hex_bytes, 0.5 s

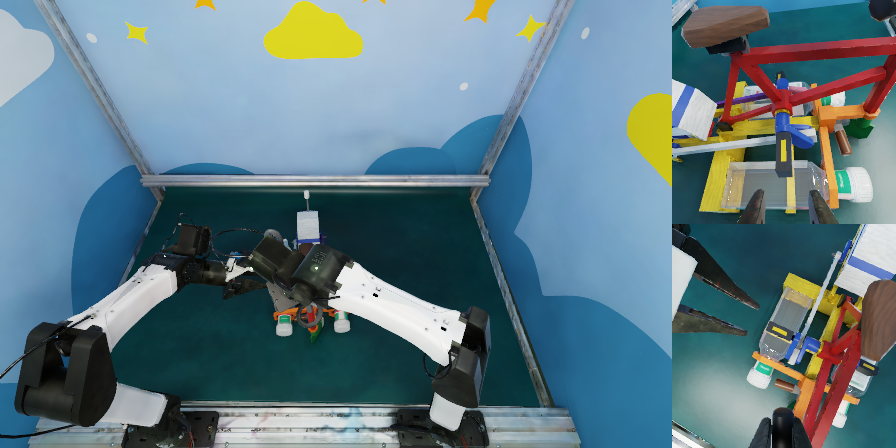R -95 636 336, -24 86 44, 87 -1 49, 11. L -175 706 392, 86 48 13, 8 13 -99, 27. Camera 871, 0 78 63, 100 0 0

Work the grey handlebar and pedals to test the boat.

81F7FB80D79581989EFEC800800800800800800B3A
